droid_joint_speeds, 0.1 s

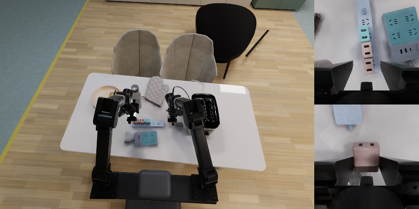R joints 18 151 105 -43 3 108, 434 -108 50, -2 -3 -100, 100 -1 -2, 40. L joints -9 129 85 -38 21 -92, 408 132 130, 0 -33 -94, -99 11 -4, 53. Camera -93 8 1131, 51 -1 -86, 2 -100 2

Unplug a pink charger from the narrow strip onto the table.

[-0.02, 0.20, 0.03, 0.17, -0.03, -0.05, 1.00, -0.01, 0.11, -0.08, 0.20, -0.07, -0.14, 0.35]
